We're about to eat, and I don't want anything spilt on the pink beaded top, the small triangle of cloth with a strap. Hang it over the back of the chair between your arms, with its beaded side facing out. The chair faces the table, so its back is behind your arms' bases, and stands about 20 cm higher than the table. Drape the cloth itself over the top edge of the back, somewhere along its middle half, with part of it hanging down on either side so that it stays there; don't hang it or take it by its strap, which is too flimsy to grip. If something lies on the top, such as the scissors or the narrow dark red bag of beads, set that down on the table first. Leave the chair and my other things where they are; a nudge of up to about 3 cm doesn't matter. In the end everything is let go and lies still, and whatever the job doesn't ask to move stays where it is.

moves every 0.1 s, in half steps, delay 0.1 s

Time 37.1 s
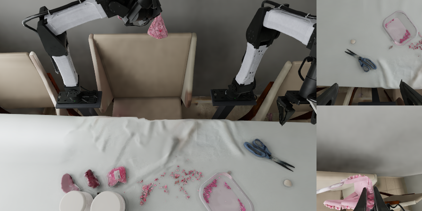C562 R501620423544547576578438494010 L609633306502586448400502499092

R502504498
R502504500
hold
hold
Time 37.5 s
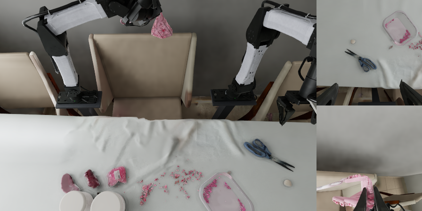C562 R501620423544548576578438494010 L609633306502586448400502499092

hold
hold
hold
hold
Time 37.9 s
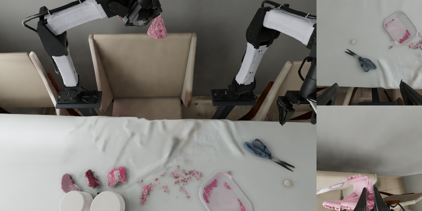C562 R501620423544548576578438494010 L609633306502586448400502499092

hold
hold
hold
hold
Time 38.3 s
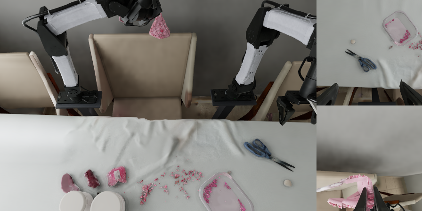C562 R501620423544548576578437494010 L609633306502586448400502499092

hold
hold
hold
hold
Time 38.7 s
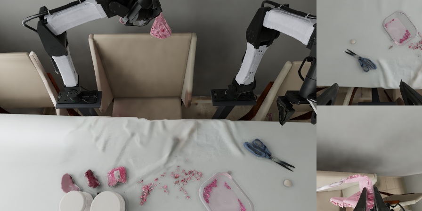C562 R501620423544548576578437494010 L609633306502586448400502499092

hold
hold
hold
hold
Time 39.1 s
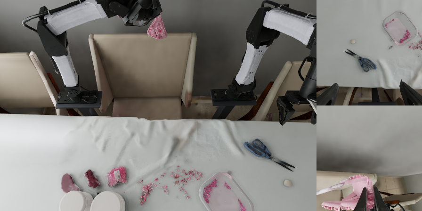C562 R501620423544548576578437494010 L609633306502586448400502499092

hold
hold
hold
hold
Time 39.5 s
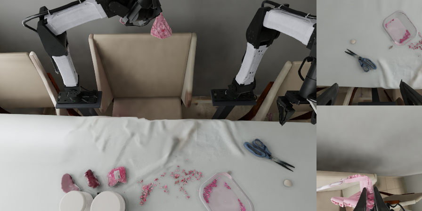C562 R501620423544548576578438494010 L609633306502586448400502499092

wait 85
R497502524498502500491
R492504548496502502491
R489506564494504504491
R492506562494508506491
R490514540496510506491
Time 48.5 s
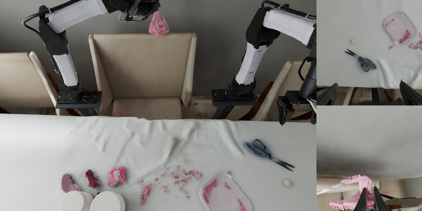C562 R498622434541551576579438499010 L609633306502586448400502499092

R487518520496510504491
R478526497498508504491
R465516487500506502491
R453496480504504498491
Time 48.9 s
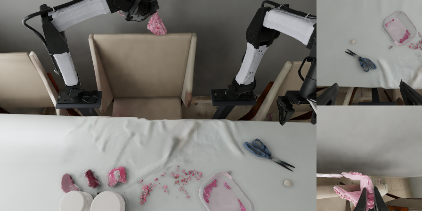C562 R496630437540555574581442499010 L609633306502586448400502499092

R447494478504504498491
R445502478506500500491
R445506480506498502491
R439510480508494506491
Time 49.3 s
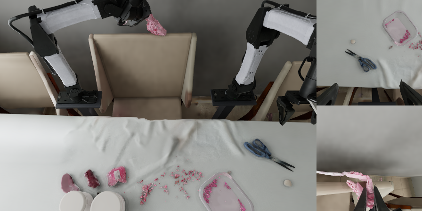C562 R488633434539555574582443499010 L609633306502586448400502499092

R433510477510490508491
R429516485504484510491
R428522489496480512491
R434532495485480513491
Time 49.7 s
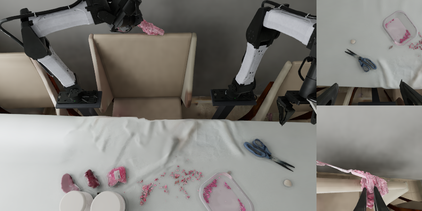C562 R477640432529559576587451504010 L609633306502586448400502499092

R442540502480480511491
R452544508476480509491
R464552511472482509491
R482554509470488507491
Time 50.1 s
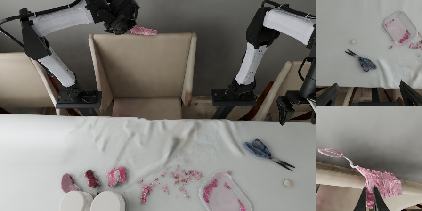C562 R466649433513570570591463520010 L609633306502586448400502499092

R492548510470492501491
R500538508472496497491
R502534506472498497491
R506518502480500497491
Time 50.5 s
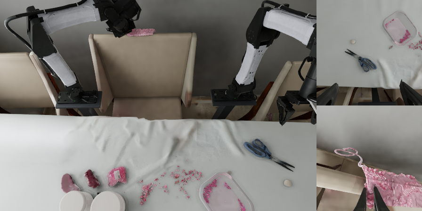C562 R463658435507581559591470530010 L609633306502586448400502499092

R508508498488502498491
R508502498494502498491
R508500498
R508498496
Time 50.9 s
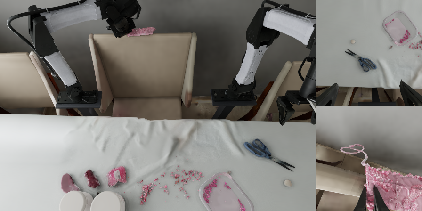C562 R463659435507583556590471531010 L609633306502586448400502499092

R508498498
R508498498
R508498496
R506498496
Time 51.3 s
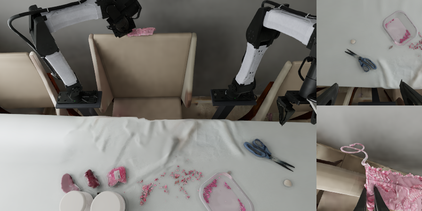C562 R464659436507583555590471531010 L609633306502586448400502499092

R504498498
hold
hold
hold
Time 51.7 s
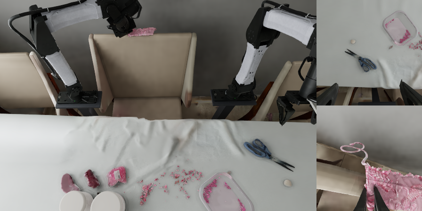C562 R464659435508583555590471531010 L609633306502586448400502499092

hold
R502474496510504502491
R504448496518508505491
R510422498528510503491
R514406503536512499491
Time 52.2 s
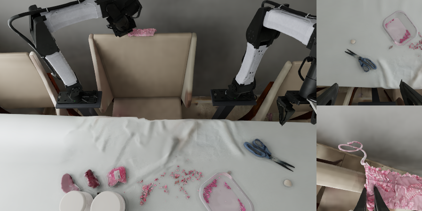C562 R466655434509582556592471527010 L609633306502586448400502499092

R518400505536510493491
R520396505536510489491
R526396505537510481491
R528404505533512477491
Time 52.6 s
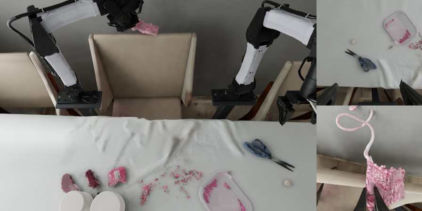C562 R472646434517575564592464517010 L609633306502586448400502499092

R520416503529512477491
R516422501527510477491
R506436498521508479491
R498452496517506481491
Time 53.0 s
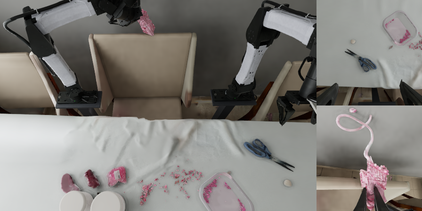C562 R480634435533562571585448505010 L609633306502586448400502499092

R496468494513506482491
R496478492511506484491
R493486486512506488491
R491488480514504491491
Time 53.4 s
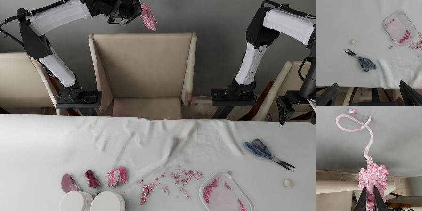C562 R482630434542554573579439499010 L609633306502586448400502499092

R487492471518504495491
R481494469522500497491
R475496471524496499491
R473494473526494499491
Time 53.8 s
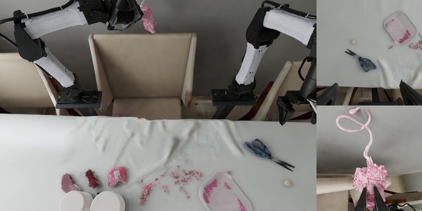C562 R484631428548547574576436491010 L609633306502586448400502499092

R473492487520492501491
R470490497516490503491
R472488505512490500491
R474490503510492500491
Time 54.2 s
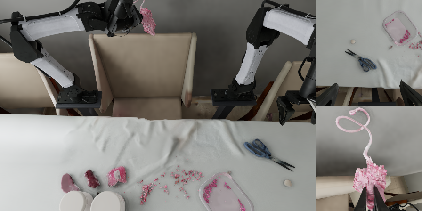C562 R483631427547543577577437488010 L609633306502586448400502499092

R476490501508494500491
R478490501508494500491
R482490501506496500491
R490494502
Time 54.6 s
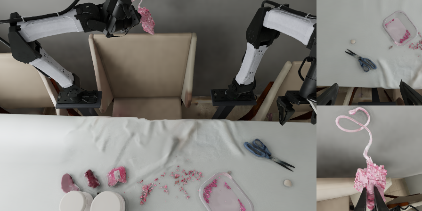C562 R481630427546540579577437487010 L609633306502586448400502499092

R496500502
hold
hold
hold
